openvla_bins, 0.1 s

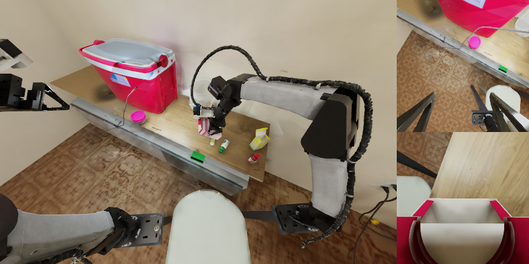R 55 -22 551, -37 58 73, 4 -77 63, 82. L -402 -66 289, -5 12 99, 100 -3 5, 93. Camera 511, 3 -58 -81

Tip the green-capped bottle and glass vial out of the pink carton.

125 129 131 128 127 141 217 128 128 128 128 128 128 255
